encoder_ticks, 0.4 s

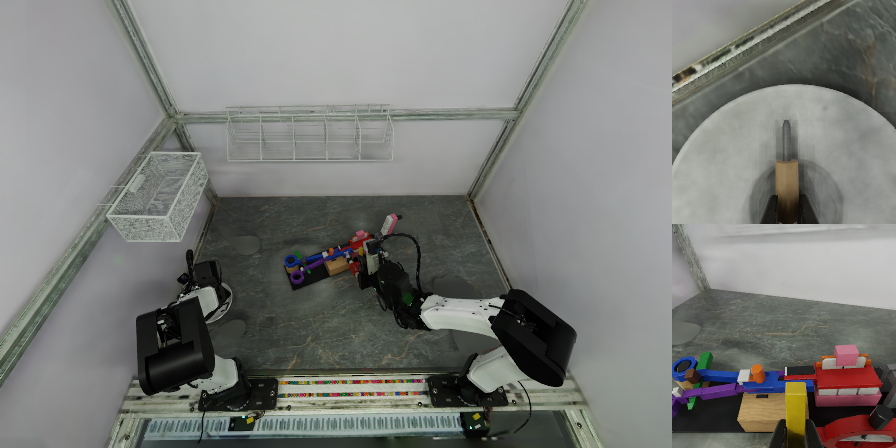R joints 48 87 35 35 22 11, 334 -36 162, 87 39 -29, 39 -92 -6, 9. L joints 20 84 31 -11 -19 -33, 255 456 23, 27 45 -85, 85 -52 0, 12. Camera -114 58 871, 64 -2 -77, -2 -100 1
2597,3042,2447,2444,2301,2171,9,2281,3003,2406,1924,1831,1671,12

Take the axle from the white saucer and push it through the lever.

2577,3147,2473,2537,2282,2168,0,2301,2893,2417,1784,1875,1721,1
